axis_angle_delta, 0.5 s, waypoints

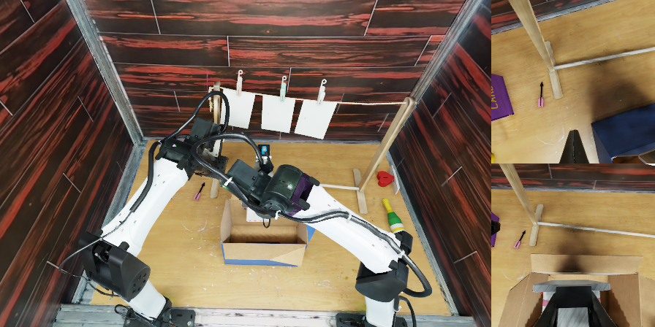R 279 21 319, 69 1 -73, 1 -100 -1, 30. L 382 157 270, 53 -16 -83, -29 -96 0, 0. Camera -101 53 893, 63 2 -78, 3 -100 0

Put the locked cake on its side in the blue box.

right position: 0.2 -0.3 -2.4; rotation: -0.92 0.25 -0.29 3.7; gripper: 0.0
left position: 0.0 0.0 0.0; gripper: 0.1
